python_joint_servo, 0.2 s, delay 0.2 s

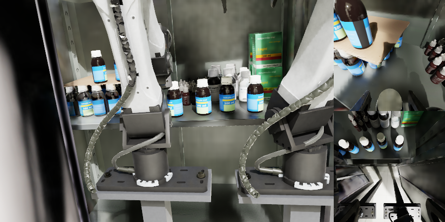R joints 26 65 91 -91 11 23, 196 -66 289, 46 0 -89, 2 -100 1, 93. L joints 4 71 18 32 -20 -8, 339 209 107, 85 40 -35, 43 -90 0, 52. Camera -406 1 248, 94 20 -29, 18 -98 -10
right.servo_j([0.459, 1.136, 1.595, -1.596, 0.199, 0.396])
right.gripper.move(0.093)
left.servo_j([0.068, 1.239, 0.308, 0.552, -0.352, -0.135])
left.gripper.move(0.052)

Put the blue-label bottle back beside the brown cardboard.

left.servo_j([0.257, 0.820, 0.204, 0.252, 0.166, 0.067])
left.gripper.move(0.053)
